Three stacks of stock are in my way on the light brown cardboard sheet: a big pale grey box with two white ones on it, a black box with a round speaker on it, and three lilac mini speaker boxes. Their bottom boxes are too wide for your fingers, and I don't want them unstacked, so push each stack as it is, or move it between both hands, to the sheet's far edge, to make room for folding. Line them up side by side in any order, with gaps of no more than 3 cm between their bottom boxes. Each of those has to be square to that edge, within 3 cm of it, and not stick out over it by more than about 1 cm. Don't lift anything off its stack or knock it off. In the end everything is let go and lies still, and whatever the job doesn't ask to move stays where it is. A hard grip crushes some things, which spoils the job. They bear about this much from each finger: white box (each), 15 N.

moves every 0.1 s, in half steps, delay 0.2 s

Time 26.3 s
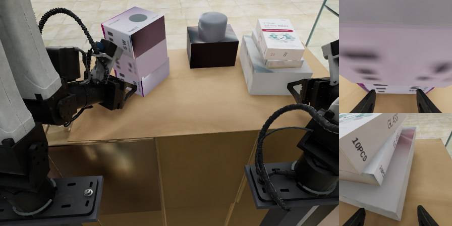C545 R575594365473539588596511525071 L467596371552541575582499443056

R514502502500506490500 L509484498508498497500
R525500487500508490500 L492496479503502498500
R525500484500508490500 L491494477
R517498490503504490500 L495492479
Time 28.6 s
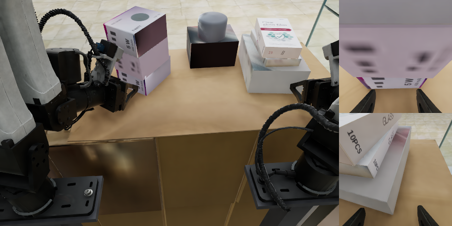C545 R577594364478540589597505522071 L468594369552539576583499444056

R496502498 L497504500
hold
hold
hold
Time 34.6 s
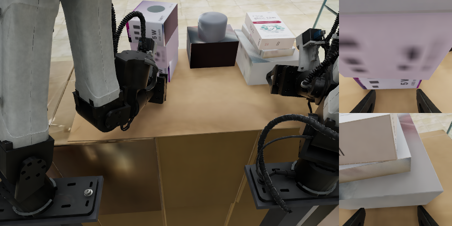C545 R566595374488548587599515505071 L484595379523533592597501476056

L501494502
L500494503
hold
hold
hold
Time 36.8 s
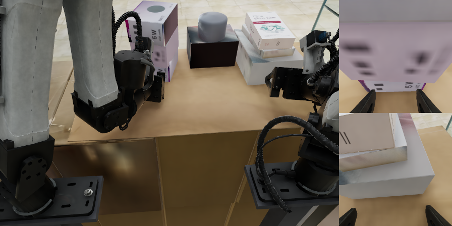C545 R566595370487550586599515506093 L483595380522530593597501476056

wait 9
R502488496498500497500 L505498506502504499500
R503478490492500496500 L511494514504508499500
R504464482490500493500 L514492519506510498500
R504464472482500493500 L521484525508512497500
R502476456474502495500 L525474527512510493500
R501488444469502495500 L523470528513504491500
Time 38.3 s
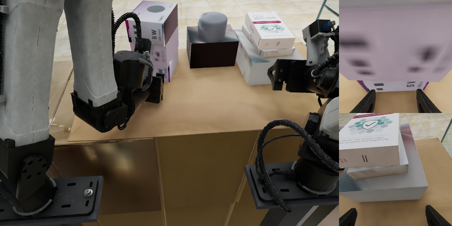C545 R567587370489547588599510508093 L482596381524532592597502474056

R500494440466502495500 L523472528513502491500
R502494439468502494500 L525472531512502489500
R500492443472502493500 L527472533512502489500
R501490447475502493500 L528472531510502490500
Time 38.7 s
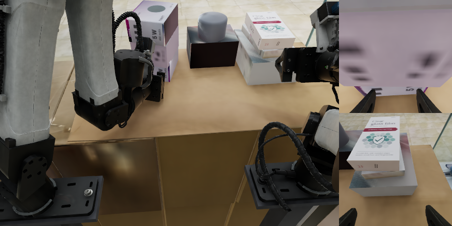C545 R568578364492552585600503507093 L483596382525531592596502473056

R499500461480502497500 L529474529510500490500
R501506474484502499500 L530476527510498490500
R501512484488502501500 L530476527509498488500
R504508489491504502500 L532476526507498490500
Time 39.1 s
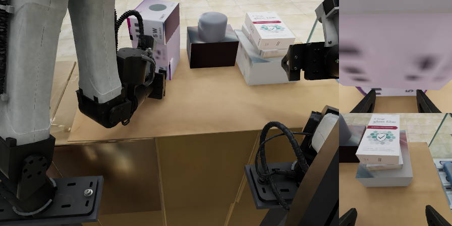C545 R568575359494556582600500507093 L484596384525530592596501474056

R506500495494504499500 L531478525507496490500
R508498497 L529478523507494490500
R507496500 L531480522507492490500
R506496501 L531480522507492490500
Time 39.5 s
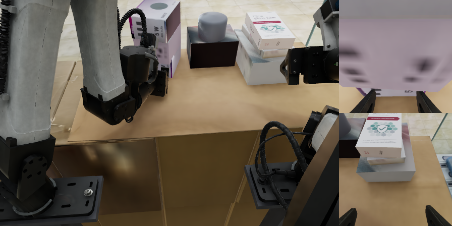C545 R567576357494560580600501507093 L485595387523529593597501475056

R504498499 L531480522507490490500
L531482519506490491500
L531482519504490489500
L529484519504490489500
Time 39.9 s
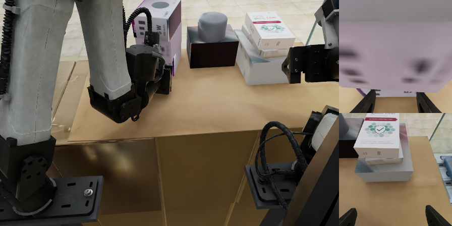C545 R568576357496560580600500506093 L487595388519528594598501480056

L529486519504488489500
L527486517506486491500
L527486517504484492500
L526488515504484492500
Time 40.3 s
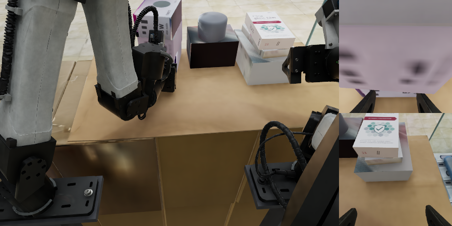C545 R568576357495560580600500506093 L489595390515528595599500484056

L526488515504484492500
L526488515504484492500
L526490515504482492500
L525490514504482492500
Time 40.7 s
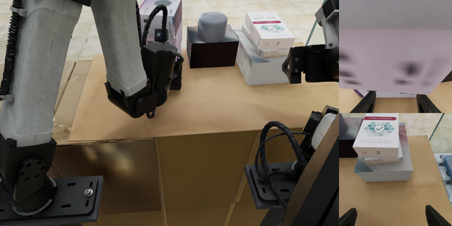C545 R568576357495560580600500506093 L492595391510527596599500490056

L524492512504482492500
L521492512502482493500
L520494510502482493500
L520494510502482493500
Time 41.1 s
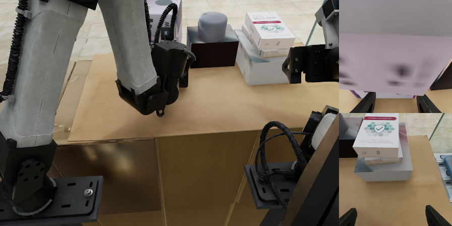C545 R568576357495560580600500506093 L494594392504526597600499496056

L521494512504482495500
L526492511502484493500
L515500479500494497500
L504506448497502500500
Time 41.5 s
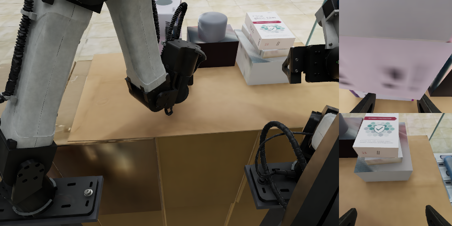C545 R568576357495560580600500506093 L495594394495525597600500505056

L503492436491506502500
L502468439489502498500
L507432455488498494500
L505428456484496492500
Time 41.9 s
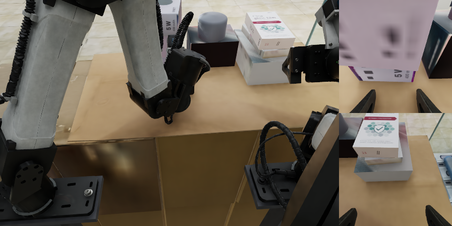C545 R568576357495560580600500506093 L496597387496530595600503504056

L498440450479494498500
L495452446474494502500
L498456447475494503500
L499452451477496502500
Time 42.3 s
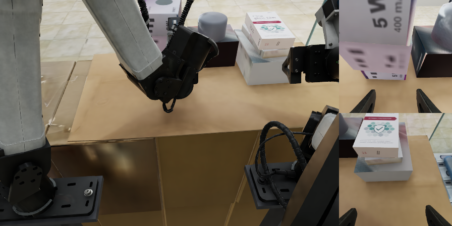C545 R568576357495560580600500506093 L497586382497537593600500503056

L497454452478496501500
L495456456480498500500
L496466468487498499500
L498474477493498498500
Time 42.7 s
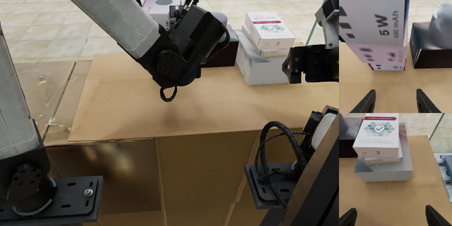C545 R568576357495560580600500506093 L498581376496547588600502504056

L499480486
L506476491
L508470494502498493500
L509468496505498494500
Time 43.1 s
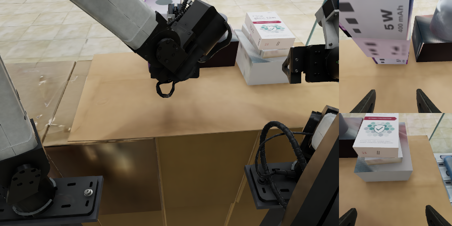C545 R568576357495560580600500506093 L496580373494552585600505504056

L509468498505498494500
L504476499505498494500
L498488501
L496496501
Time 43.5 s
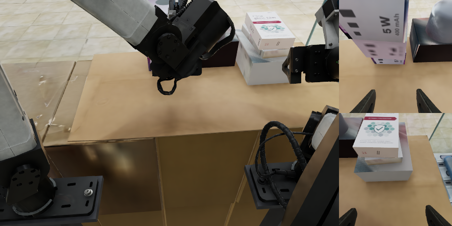C545 R568576357495560580600500506093 L498578372496552585600502503056

L496500501
hold
hold
hold
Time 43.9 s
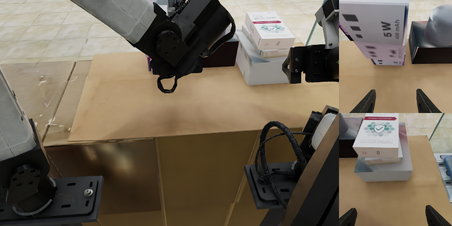C545 R568576357495560580600500506093 L498577372496552586600500504056

hold
hold
hold
L463512515498514501538
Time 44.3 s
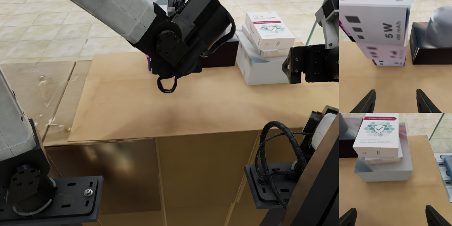C545 R568576357495560580600500506093 L497576372496551586600501505056

L426520527498530501538
L397530536498544501521
L403524547502554496500
L436518547508566494500
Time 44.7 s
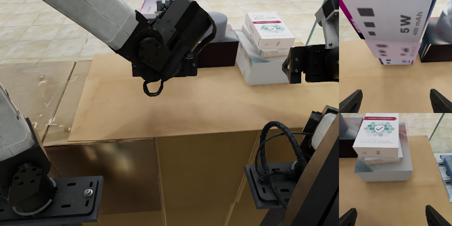C545 R568576357495560580600500506093 L487580373497553585600503502093

L457514546514572495500
L475510551521576495500
L486508558526578495500
L497516567525582494500
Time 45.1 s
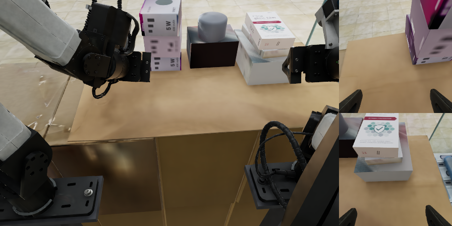C545 R568576357495560580600500506093 L466587380509556582599503487093

L505518571526584491500
L530502587531586485500
L549486603537584480500
L569484593538580477500
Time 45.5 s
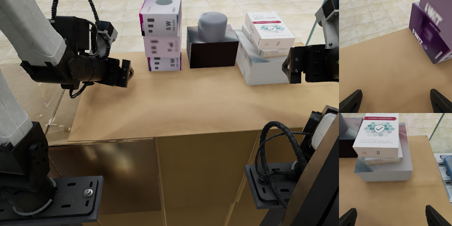C545 R568576357495560580600500506094 L457596390531556577593499463093

L576494576533574478500
L572494537524556482500
L563488508519538489500
L558482484514530489500
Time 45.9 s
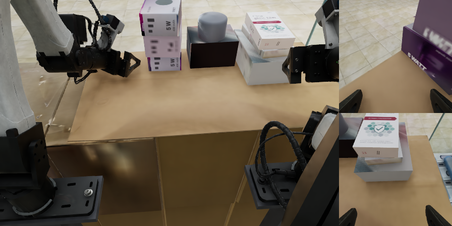C545 R568576357495560580600500506094 L463598408557543570578497438093

L559482479514528489500
L555482477513526491500
L549484476512522489500
L545484477512516489500
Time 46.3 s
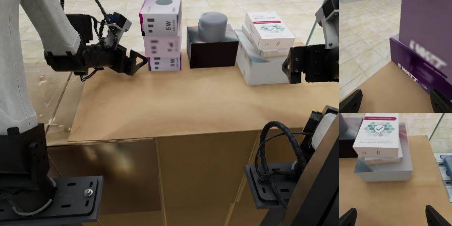C545 R568576357495560580600500506094 L469596408564539567573497432093

L548484477513510491500
L551484472510510490500
L555484470510510490500
L555486470507512490500
